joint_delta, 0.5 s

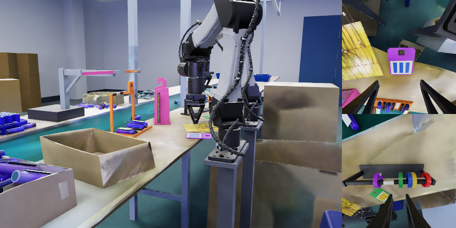R joints -37 104 88 -71 0 -20, 280 -429 122, 4 -3 -100, -29 -96 1, 27. L joints -45 79 49 -59 0 118, 151 70 65, 0 -1 -100, -30 95 -1, 84. Camera -165 1025 258, 39 -90 -18, -92 -39 0

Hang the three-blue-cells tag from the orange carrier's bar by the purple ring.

R506509511450511501501 L500500500500500500501
